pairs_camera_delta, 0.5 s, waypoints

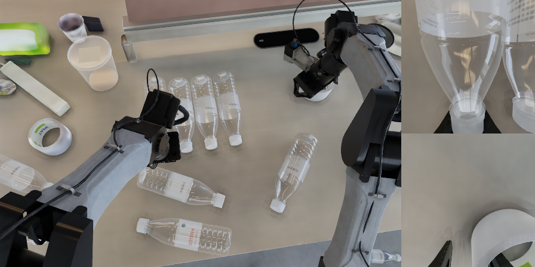R 289 -125 798, -13 26 96, 78 -56 26, 41. L -100 46 716, -3 15 99, 99 -11 4, 29. Camera 700, 0 -40 -91

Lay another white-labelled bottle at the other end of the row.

R: position x=+5 y=+1 z=+2 rotation rx=+0.1 ry=+0.3 rz=+0.0 grip=-1 | L: position x=+2 y=+5 z=+5 rotation rx=-0.8 ry=-0.1 rz=+0.5 grip=-14
